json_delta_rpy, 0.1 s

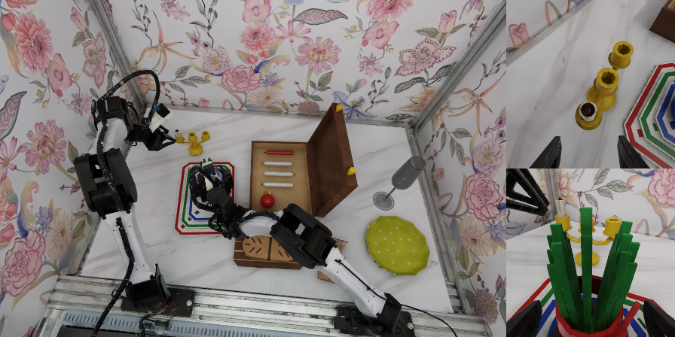R 406 228 63, 88 45 -13, 45 -89 1, 89. L 510 380 117, 50 -56 -67, -74 -67 0, 50. Camera -101 41 899, 54 4 -84, 9 -100 2

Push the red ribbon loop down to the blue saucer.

{"right": {"position": {"x": 0.2, "y": -0.1, "z": 2.5}, "grip": 0.94}, "left": {"grip": 0.52}}
